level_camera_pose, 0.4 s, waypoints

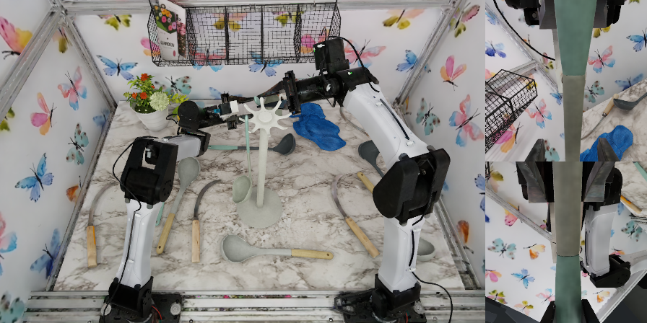R 37 507 528, -97 24 -3, 18 61 -77, 19. L 27 589 596, 97 -21 8, 20 62 -76, 38. Camera 835, -2 83 56, 100 2 0
R509627382403524497518561423019 L507647399597479508520562424038

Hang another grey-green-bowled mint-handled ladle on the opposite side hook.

R509627382403524497518561423000 L510648399598479506518562423031
